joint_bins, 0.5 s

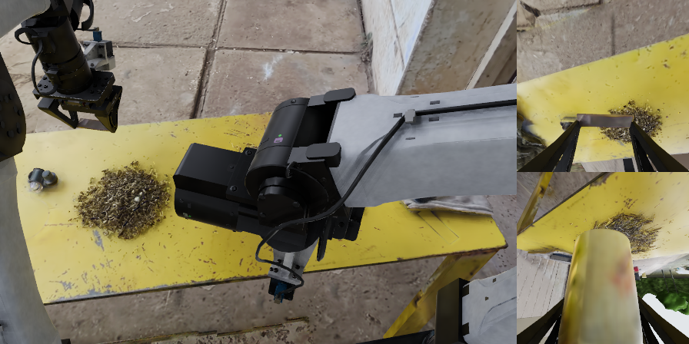R joints 63 79 55 -67 45 -88, 202 -92 142, 62 -33 -71, 48 88 0, 83. L joints -1 127 110 -72 0 17, 436 219 81, 3 1 -100, -32 -95 -1, 66. Camera -80 24 556, 61 -10 -79, -16 -99 0

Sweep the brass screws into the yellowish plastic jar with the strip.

72 129 129 149 127 97 185 136 144 141 132 130 144 146
